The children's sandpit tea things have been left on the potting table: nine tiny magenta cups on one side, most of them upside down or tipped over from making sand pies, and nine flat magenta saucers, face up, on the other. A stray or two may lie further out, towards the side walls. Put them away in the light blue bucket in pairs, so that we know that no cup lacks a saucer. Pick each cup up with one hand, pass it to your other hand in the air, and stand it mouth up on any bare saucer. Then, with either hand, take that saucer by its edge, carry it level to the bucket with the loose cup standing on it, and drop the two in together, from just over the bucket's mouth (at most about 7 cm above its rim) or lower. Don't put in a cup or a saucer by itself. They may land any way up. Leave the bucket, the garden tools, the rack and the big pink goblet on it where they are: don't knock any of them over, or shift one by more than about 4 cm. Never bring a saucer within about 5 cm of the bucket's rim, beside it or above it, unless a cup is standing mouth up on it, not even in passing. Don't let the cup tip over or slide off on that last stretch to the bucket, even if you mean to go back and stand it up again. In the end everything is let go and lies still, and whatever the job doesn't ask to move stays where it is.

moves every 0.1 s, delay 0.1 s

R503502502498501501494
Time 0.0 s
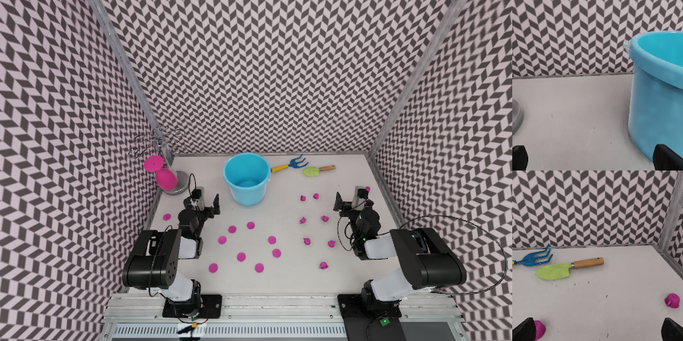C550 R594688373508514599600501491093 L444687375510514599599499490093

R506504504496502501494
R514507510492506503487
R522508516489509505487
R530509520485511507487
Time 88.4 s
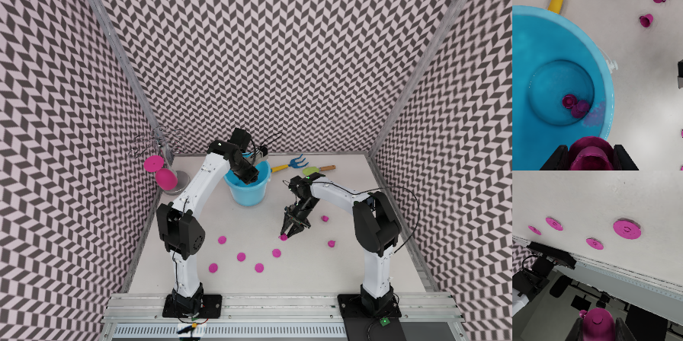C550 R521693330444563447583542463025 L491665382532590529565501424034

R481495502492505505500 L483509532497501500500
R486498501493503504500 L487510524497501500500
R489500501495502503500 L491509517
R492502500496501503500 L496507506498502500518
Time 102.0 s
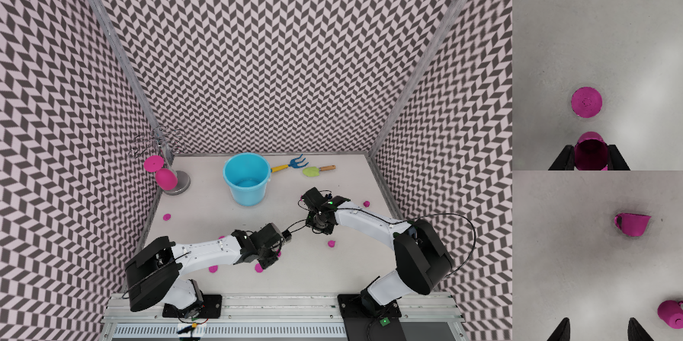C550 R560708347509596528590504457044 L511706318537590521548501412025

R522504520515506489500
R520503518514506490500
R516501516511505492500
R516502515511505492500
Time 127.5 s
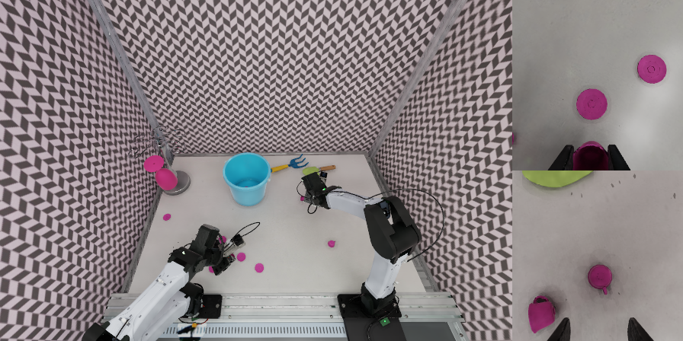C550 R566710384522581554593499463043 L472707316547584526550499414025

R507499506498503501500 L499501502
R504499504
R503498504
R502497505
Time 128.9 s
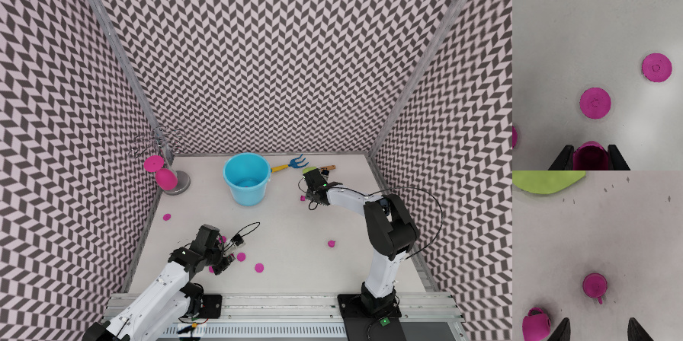C550 R568710385523582552592499461043 L472708316546585527550501413025

R502512512501502500500 L523511512
R502513516502502501500 L521509516502497498500
R502511518503503501500 L515506517504495497500
R502510518504503501500 L512503516504495497500
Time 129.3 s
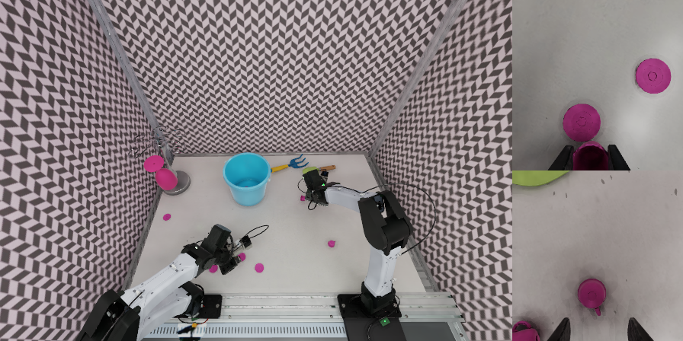C550 R570716388525584549591497459043 L479714317545587522547499412025

R501508516504502501500 L508502512503495497500
R501507514504501501500 L505502509502496498500
R501503512504501501500 L503501506502497498500
R500501511504500501500 L502501505501497499500
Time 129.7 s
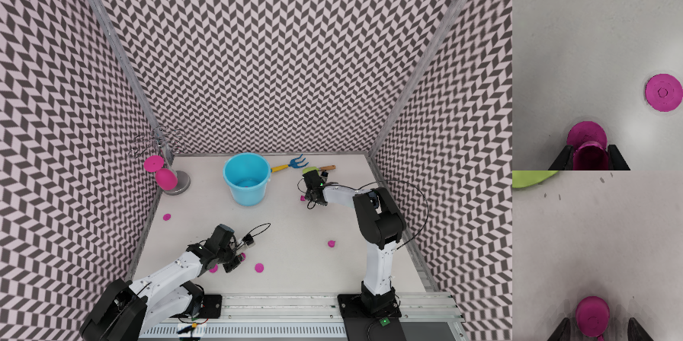C550 R571720390525584549590498457043 L480715319546585525548500412025

R498498510504500501500 L501502504
R498497508503500501500 L500503503
R498497507503499501494 L500504502
R498497506502499501494 L500504502
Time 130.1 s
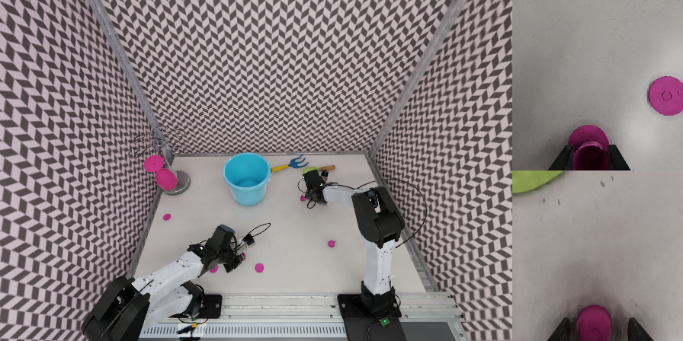C550 R571720391525583550590499457042 L480716320546585525549500413025

R499497505502499500490 L500504503
R499497504502500500493 L501503503
R499498504502500500492 L501502503
R499498503502500500495 L501501503
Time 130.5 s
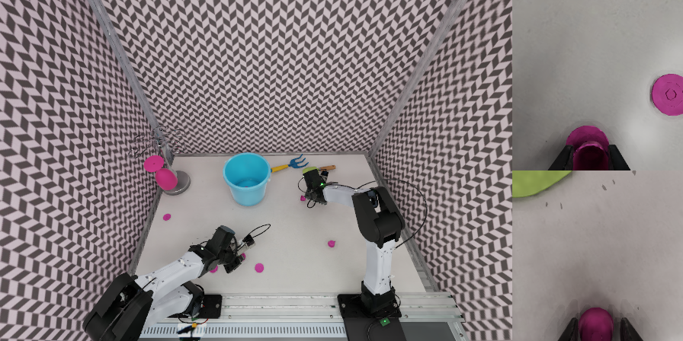C550 R571719392525583550590500457030 L481718320546585525549500413025

R499499502501500500487 L500501503
R500499501501500500487 L500501502
R500500500500500499491
R500500500500500499492
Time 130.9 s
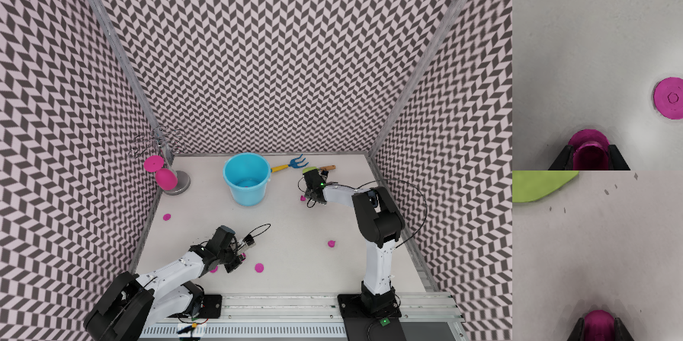C550 R570719393524582552590501457023 L481718320546585526549501413025

R500500499500500499494
R500500499500500499504
R499494502
R499487505
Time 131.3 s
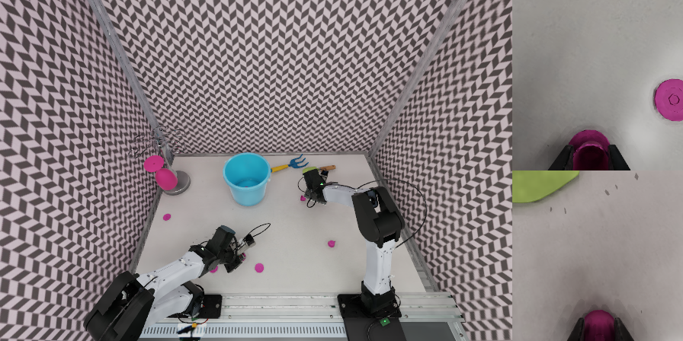C550 R570719393524582552590501457023 L481718320546585527550500413025

R498481508 L498501500500500500526
R498479507 L499501500500500500526
R500485502497500498500 L499500500500500500516
R502491498496500498500 L501498501
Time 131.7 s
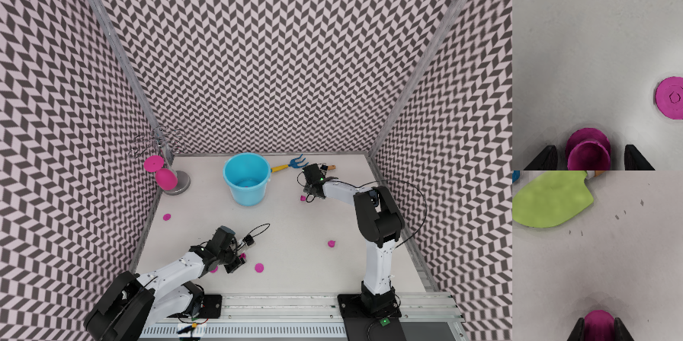C550 R569712398523581554590503457023 L481718320546585526550500414050

R503497494496500498500 L500500501
R503500493496500498500 L500502501
R502501494497500498500 L500505500
R502500495 L500508499
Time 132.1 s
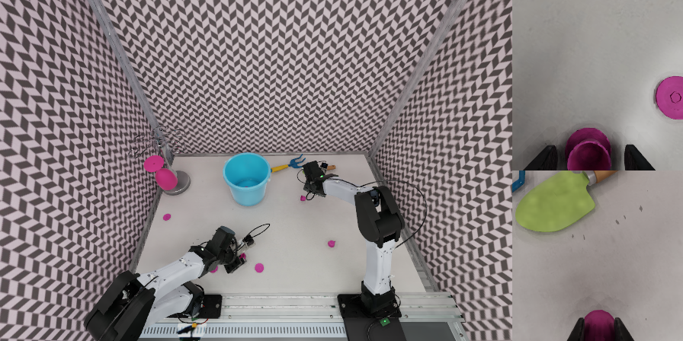C550 R569711397524582552590501457023 L480719320545585526550500414050

R501499497 L500507500
R502499497 L501506501
R502499498 L501505501
R501499498 L499506499
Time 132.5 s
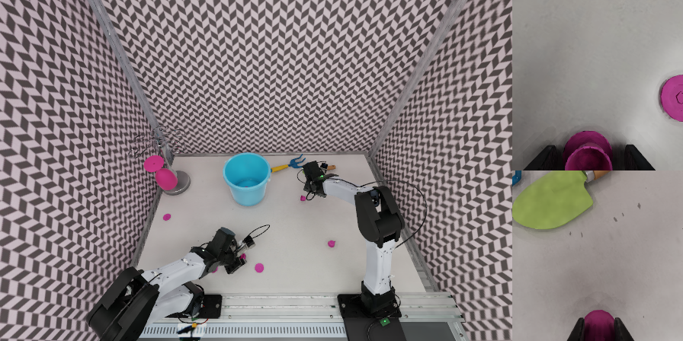C550 R569712397524582551590500457023 L481720320547584527550501413050

L498506497
L497506495
L496506495498500502494
L496506495498500502494
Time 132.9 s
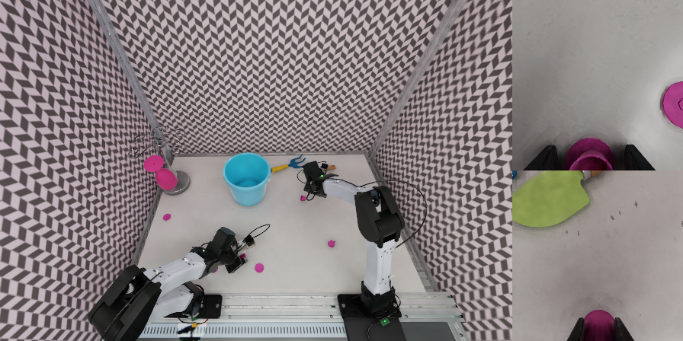C550 R569712396525582551590499456023 L482720321548583528550501413048

L495506495498500502493
L495506495498500502500
L496505494498500502500
L495506494497500502500
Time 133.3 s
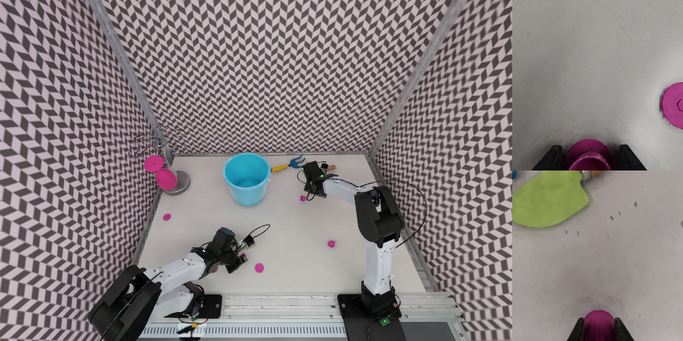C550 R570712396525582551590499456023 L482720321548583528550501413042

L495505495497500502500
L496505495498500502500
L496504496498500502494
L496504496498500502494
L496504496498500502488
L496504496498500502491
